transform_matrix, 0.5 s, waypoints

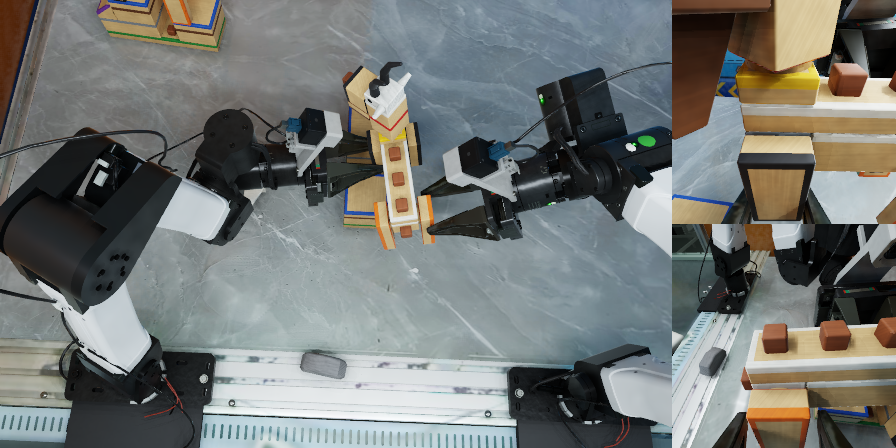R 197 -73 187, -14 88 -46, 99 13 -5, 43. L 283 2 146, 14 -99 0, -99 -14 -1, 31. Camera -30 42 792, 32 0 -95, 4 -100 1
right matrix: -0.015 0.990 -0.137 0.197 0.461 0.128 0.878 -0.073 0.887 -0.049 -0.459 0.187; gripper: 0.043
left matrix: -0.011 -0.990 0.141 0.283 -0.001 -0.141 -0.990 0.002 1.000 -0.011 0.000 0.146; gripper: 0.031

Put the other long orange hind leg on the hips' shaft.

right matrix: -0.024 0.990 -0.136 0.205 0.462 0.132 0.877 -0.112 0.887 -0.042 -0.461 0.211
left matrix: -0.010 -0.990 0.138 0.284 -0.003 -0.138 -0.990 0.001 1.000 -0.011 -0.002 0.147; gripper: 0.000
